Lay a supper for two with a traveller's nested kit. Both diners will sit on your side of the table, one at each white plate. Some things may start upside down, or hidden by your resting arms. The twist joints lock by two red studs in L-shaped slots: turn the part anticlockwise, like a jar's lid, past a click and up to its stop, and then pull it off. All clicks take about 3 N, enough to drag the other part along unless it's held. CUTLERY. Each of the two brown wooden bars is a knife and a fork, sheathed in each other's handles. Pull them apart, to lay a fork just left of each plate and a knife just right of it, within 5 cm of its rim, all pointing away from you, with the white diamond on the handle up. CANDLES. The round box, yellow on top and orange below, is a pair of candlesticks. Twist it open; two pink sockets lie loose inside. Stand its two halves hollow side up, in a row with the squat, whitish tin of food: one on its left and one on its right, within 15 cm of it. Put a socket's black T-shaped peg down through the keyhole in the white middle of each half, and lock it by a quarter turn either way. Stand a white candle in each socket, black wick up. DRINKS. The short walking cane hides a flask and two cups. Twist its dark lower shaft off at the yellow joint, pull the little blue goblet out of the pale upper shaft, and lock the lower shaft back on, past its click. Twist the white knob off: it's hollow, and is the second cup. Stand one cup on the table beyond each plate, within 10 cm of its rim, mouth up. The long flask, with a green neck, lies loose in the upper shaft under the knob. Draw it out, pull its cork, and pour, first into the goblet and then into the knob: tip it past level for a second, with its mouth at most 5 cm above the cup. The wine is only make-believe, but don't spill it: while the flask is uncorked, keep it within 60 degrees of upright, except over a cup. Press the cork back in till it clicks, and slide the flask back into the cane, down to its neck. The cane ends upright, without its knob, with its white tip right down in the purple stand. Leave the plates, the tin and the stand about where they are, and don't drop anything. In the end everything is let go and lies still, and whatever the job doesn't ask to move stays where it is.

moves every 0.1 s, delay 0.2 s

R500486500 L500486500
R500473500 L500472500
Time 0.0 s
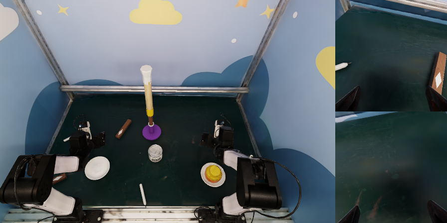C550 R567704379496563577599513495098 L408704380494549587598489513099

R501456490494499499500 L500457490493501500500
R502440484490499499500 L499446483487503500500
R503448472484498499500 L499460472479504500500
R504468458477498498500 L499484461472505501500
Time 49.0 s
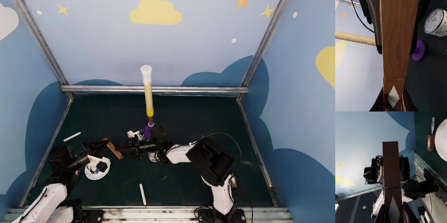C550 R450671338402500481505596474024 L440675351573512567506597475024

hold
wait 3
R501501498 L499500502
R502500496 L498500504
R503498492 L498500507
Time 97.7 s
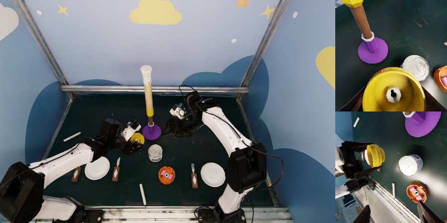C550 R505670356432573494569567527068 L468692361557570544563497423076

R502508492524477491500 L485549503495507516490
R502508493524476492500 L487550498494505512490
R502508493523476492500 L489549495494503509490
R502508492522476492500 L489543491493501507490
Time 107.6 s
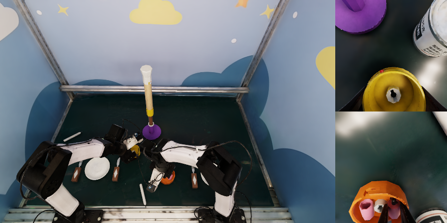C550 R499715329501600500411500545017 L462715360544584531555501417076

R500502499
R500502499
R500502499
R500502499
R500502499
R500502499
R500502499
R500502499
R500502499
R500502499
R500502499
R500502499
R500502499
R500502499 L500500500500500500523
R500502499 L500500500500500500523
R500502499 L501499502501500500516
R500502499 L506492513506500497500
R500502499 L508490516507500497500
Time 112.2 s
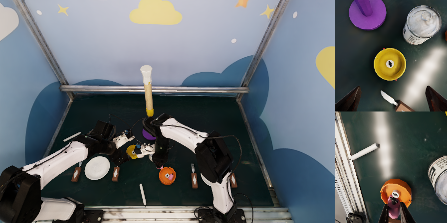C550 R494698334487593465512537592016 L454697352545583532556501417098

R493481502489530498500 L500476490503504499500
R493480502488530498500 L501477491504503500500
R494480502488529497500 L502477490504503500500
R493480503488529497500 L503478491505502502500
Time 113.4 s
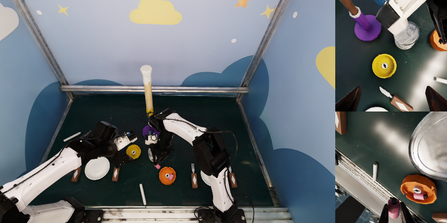C550 R492696336471583453577549540016 L460685346543581539552513415098

R492476507487528498500 L512485490503496496500
R492476507487528498500 L510484490503496495500
R491476508486528498500 L510483490502496494500
R491476510486527498500 L509482491502496493500
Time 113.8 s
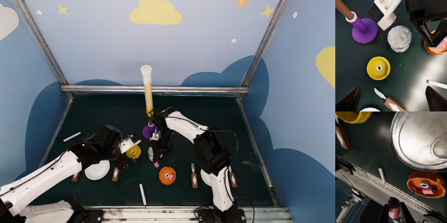C550 R492695337464579451587547514016 L464683342544580540554513417098

R490476511487527499500 L509482492502495493500
R490477510487527499500 L510482493501496493500
R491477510487527499500 L512481493501496493500
R492479509486527500500 L514483496501497495500
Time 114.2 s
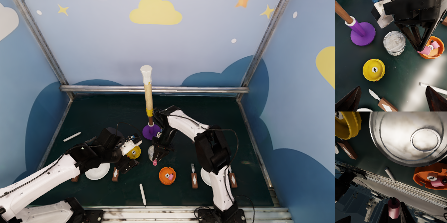C550 R491693339458575450590541485016 L467681339546578542557510418098

R493480509486527500500 L517484497501498496500
R494481507485526500500 L518488499501498498500
R493479507486526500500 L518494500500498499500
R492478507485526501500 L517498502499499501500
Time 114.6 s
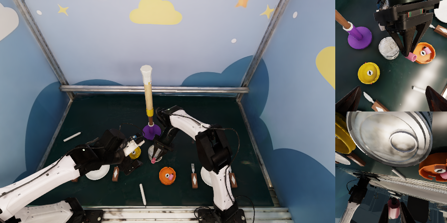C550 R490694341450571450586531458016 L472678337549577541558507419098

R493477507486525501500 L516497503
R493474507491519503500 L512495504501499500500
R494472508493517504500 L511495502501499500500
R494471507495515505500 L510495503501500501500
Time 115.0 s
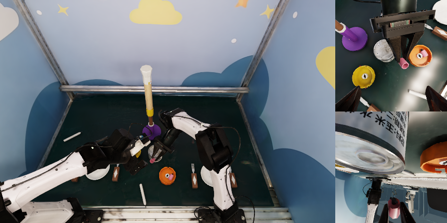C550 R490696341445567450577518439016 L476679337547579539558506419098

R495471506495515505500 L511495503
R495471506496513505500 L509496502
R495470506496513505500 L508497500501500501500
R496471506495513505500 L509497501
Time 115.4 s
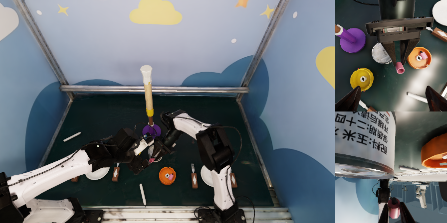C550 R489697341440564451569509428016 L479680338546580539558506419098

R497471505496511505500 L509496502501500501500
R497471506499508506500 L506495501
R497470506502506506500 L504494501
R497471505503504507500 L502494500
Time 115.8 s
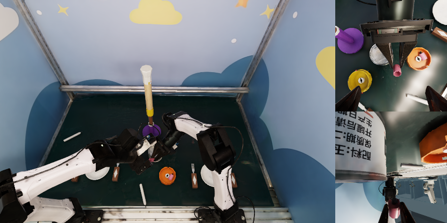C550 R489697341437561452561501421016 L482681338544581538558506419098

R498471504504503507500 L501495500
R498471504504503507500 L501495499
R498474504504502506500 L501495499
R498482502503501504500 L501495499
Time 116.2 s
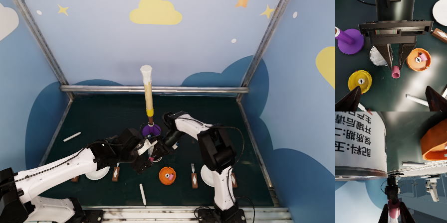C550 R489694342434560454559503419016 L482681338544581538558507419098

R498491501 L500497500
R499498501 L499498500
hold
hold
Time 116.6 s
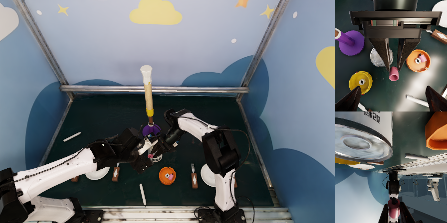C550 R488690342432558456558506419016 L482679338544581539558507419098

hold
hold
hold
hold
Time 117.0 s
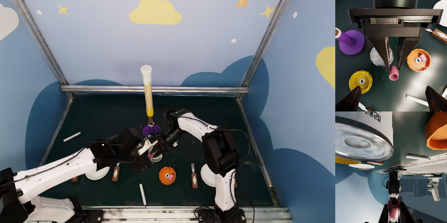C550 R488689342431558457558507419016 L482680338544581539558507419098

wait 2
L503505503500500500493
L506510505500500500493
L508513507500500500486
L508513506500500500486
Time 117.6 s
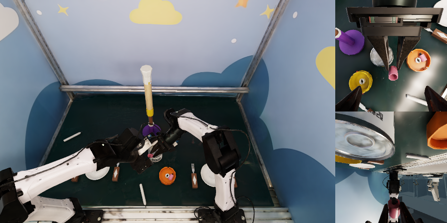C550 R488689343431558457558507419016 L482680338544581539558507419092

L507514506500500501486
L506514505500499501486
L505516505500499501486
L505517504500500501486
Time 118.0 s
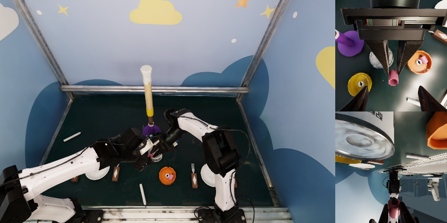C550 R488689342432558456558507419016 L484681340544581539558508419073

L505517503500500501486
L505519503499500502486
L503518501499500502486
L502516500499500502486
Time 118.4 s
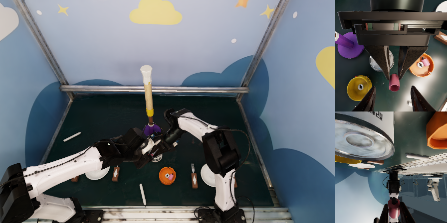C550 R488689342432558456558507419016 L485683341544581540558508419049

L501513500499500501490
L500512499
L500513499
L500513499
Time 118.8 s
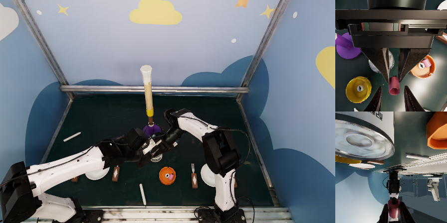C550 R488689342432558456558507419016 L486684341544581540558508419034

L500511499
L500507500
L501502500
hold
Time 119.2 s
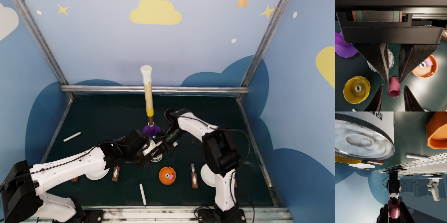C550 R488689342432558456558507419016 L485687341542582539558508419034

hold
hold
hold
L500501499500500501495
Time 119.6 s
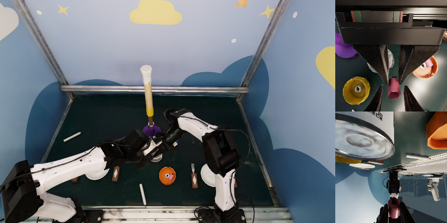C550 R488689342432559457558507419016 L486687341543582539558508419034

L500501499500500501495
L499501499500500501490
L499500501500500500490
L498500501500499500490
L498500501500500500490
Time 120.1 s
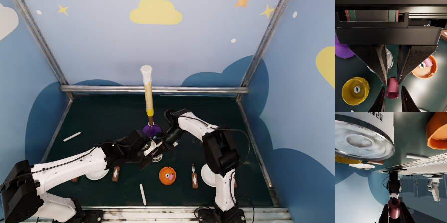C550 R488689343432559457558507419016 L486687341543582539558508419021

L499500500500500500491
L499500500500500500492
L499500499500500500495
L499500500500500500495
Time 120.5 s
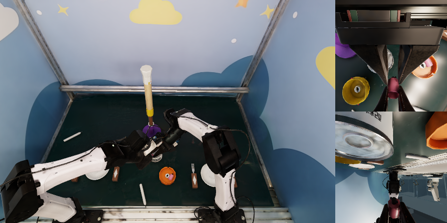C550 R488689342432559456558507419016 L486687341543582539558509419017

L499500500500500500505
hold
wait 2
R499500501500500500523
R500500501500500500523
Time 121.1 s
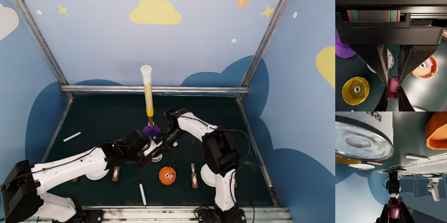C550 R488689342432559456558507419016 L486687341543582539558508419017

R500500500500500500514
R500500500 L501498500
L500498500
hold
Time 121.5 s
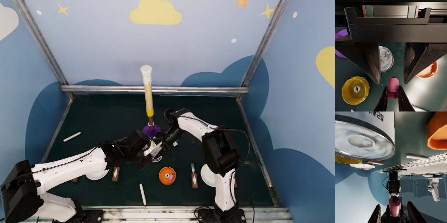C550 R488689343432559457558507419038 L486688341542582539558508419017

R502499501
R504497502 L501498500
R508494502499500500500
R512492502497500499500
R519489504496501498500 L499499499500500500500
R524486505496500497500 L498500499499500501500
R529486506500498496500 L493503500497496503500
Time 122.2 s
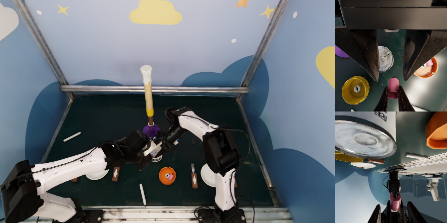C550 R490687345431559457558507419038 L486688341542582539558508419017

R531487507504497495500 L488505501494492504500
R530490504507495494500 L484505505491485504500
R529492501509494494500 L482505511489479504500
R527492499511494494500 L482505515488475504500
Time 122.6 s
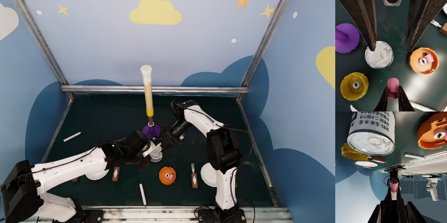C550 R498683349433562459558510419038 L483689340538585536561506421017

R526490498512494495500 L481509514487474504500
R526487498514494496500 L479511512486473505500
R526483498515494496500 L478511512486473505500
R526483497515494496500 L478510512485473505500
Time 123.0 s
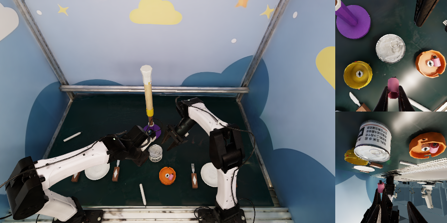C550 R504683351438569462563514424038 L478690344528590534578499437017

R526485497514494495500 L478510511485473505500
R525486497514494495500 L478510510485473505500
R526487497514494495500 L479511508484473505500
R525486497514494496500 L479511508484473505500
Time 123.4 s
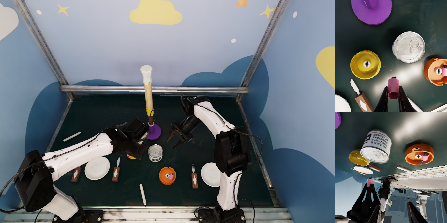C550 R510680352442575469567522430038 L473691349517594528592495460017

R524486496514494497500 L480512508484473505500
R521488495512495497500 L481512509485473504500
R518490493509496498500 L482511510485473503500
R513493493506497498500 L482513511486473503500
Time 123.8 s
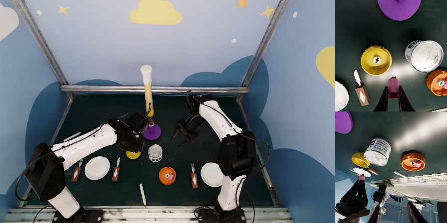C550 R515677353445580475571529436038 L468693353509597521598495483017

R509495493503498499500 L482516512486474503500
R507496493 L486522506488480503500
R506496493 L490525501490486503500
R506496493 L494524497492491502500
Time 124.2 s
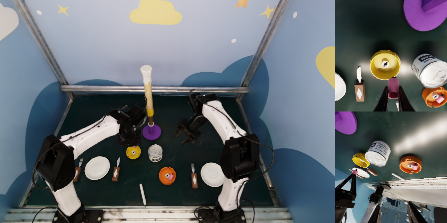C550 R517676354446581478573532440038 L463696360504599512599495512017

R506496493 L495523496493494502500
R505496494 L495523497494495502500
R504496495 L494524495494496503500
R502498497 L494523494494497503500
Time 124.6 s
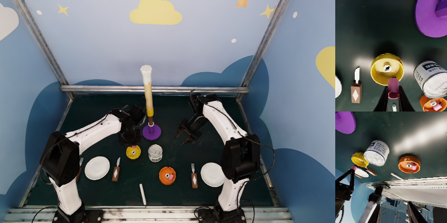C550 R518676352446582479573532440038 L463699361503600509598495518017

L494522493494498503500
L494522493494499503500
L493520493494499503500
L494517493494499503500
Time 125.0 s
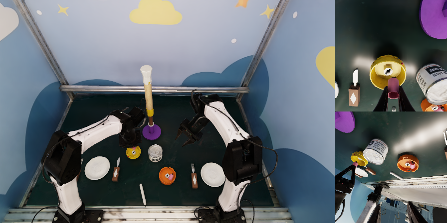C550 R519675352447582479573532440038 L462702360503600508598496519017

L494515494495499503500
L494514494495499503500
L494514494495499503500
L493513493494499503500
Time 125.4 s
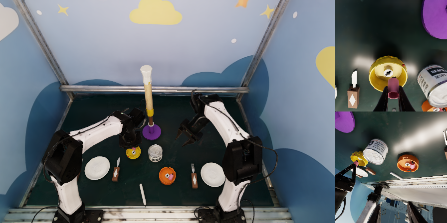C550 R519675352447582479573532440038 L463703360503600508598496519017

L494512494495499503500
L496507495496499502500
L498502497
L499500498
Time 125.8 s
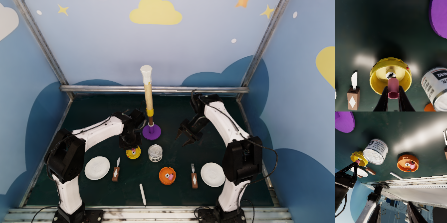C550 R519675352447582479573532440038 L461706360501600505598498520017

L499499498
hold
hold
hold
